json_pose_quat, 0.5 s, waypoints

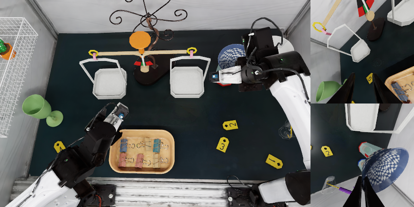R 375 -234 239, 44 -1 -90, 89 8 44, 4. L 253 207 197, 85 1 -53, -35 -74 -57, 36. Camera 9 0 876, 39 7 -92, 2 -100 -7
{"right": {"position": [0.375, -0.234, 0.239], "rotation": [0.170, 0.663, 0.714, 0.150], "gripper": 0.004}, "left": {"position": [0.253, 0.207, 0.197], "rotation": [0.177, -0.816, 0.312, -0.454], "gripper": 0.036}}

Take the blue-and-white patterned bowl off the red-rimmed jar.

{"right": {"position": [0.255, -0.202, 0.194], "rotation": [0.106, 0.504, 0.832, 0.207], "gripper": 0.000}, "left": {"position": [0.119, 0.134, 0.171], "rotation": [-0.002, -0.948, 0.155, -0.278]}}
